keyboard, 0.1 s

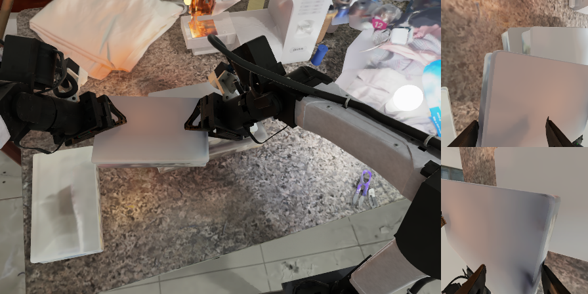R 10 552 322, -65 76 8, 76 63 15, 55. L -174 549 317, 44 82 37, 84 -52 15, 66. Camera 703, 8 89 45, 100 -9 0

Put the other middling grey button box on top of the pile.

R> d7 w9 q1 x1 L> d8 w4 q1 x1
